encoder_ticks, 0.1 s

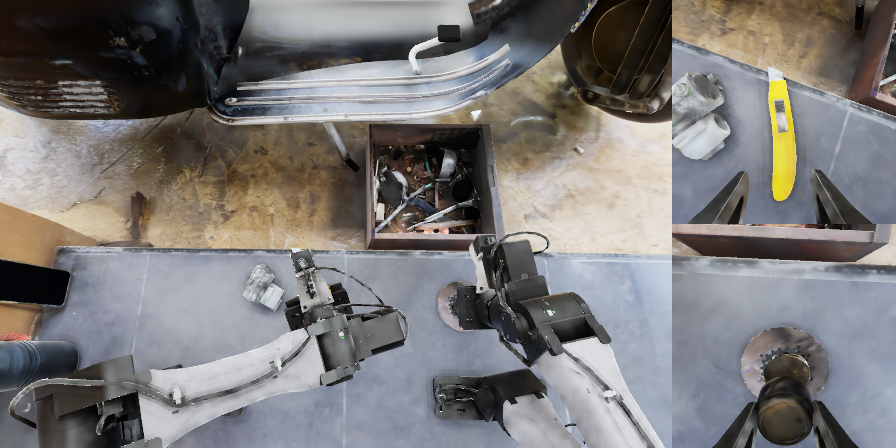R joints 12 55 34 -58 3 9, 162 -239 233, 19 0 -98, 5 -100 1, 41. L joints -72 94 57 -55 -32 -93, 172 46 234, 51 19 -84, 34 -94 0, 48. Camera 88 1 937, 30 1 -95, 1 -100 -1
2181,2668,2440,1387,2080,2150,41,1227,3116,2702,1427,1681,993,48

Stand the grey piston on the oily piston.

2181,2668,2440,1387,2080,2150,30,1234,3128,2696,1448,1681,994,48
